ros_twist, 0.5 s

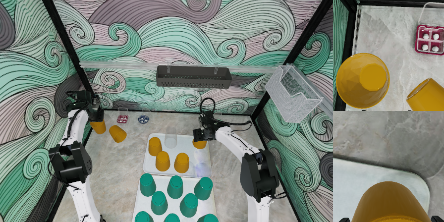R 494 -147 83, 45 8 -89, 17 -99 -1, 74. L 537 454 166, 55 9 -83, 7 -100 -6, 35. Camera -46 39 852, 69 3 -72, 5 -100 1

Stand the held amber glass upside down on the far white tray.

right_twist: {linear: {x: 0.003, y: -0.001, z: -0.015}, angular: {x: 0.00, y: 0.00, z: 0.00}}
right_gripper: {position: 0.038}
left_twist: {linear: {x: 0.054, y: 0.010, z: -0.095}, angular: {x: 0.01, y: 0.02, z: 0.00}}
left_gripper: {position: 0.036}
